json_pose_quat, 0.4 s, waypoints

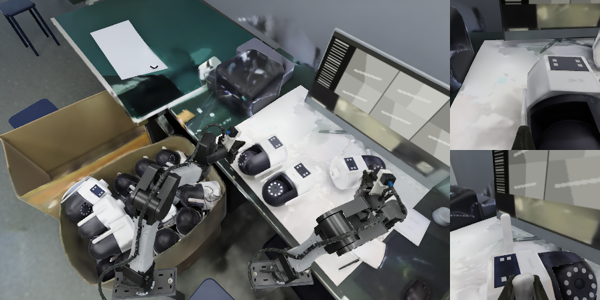R 267 -561 177, 98 -18 -2, -18 -98 -2, 16. L 462 -146 130, 47 -86 -22, -88 -48 1, 0. Camera -126 -44 981, 55 -3 -83, -7 -100 -1
{"right": {"position": [0.267, -0.561, 0.177], "rotation": [0.054, 0.711, -0.071, 0.698], "gripper": 0.016}, "left": {"position": [0.462, -0.146, 0.130], "rotation": [0.321, 0.674, -0.396, 0.534], "gripper": 0.000}}

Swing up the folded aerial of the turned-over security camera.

{"right": {"position": [0.267, -0.562, 0.179], "rotation": [0.060, 0.710, -0.073, 0.698], "gripper": 0.003}, "left": {"rotation": [0.321, 0.674, -0.397, 0.535]}}
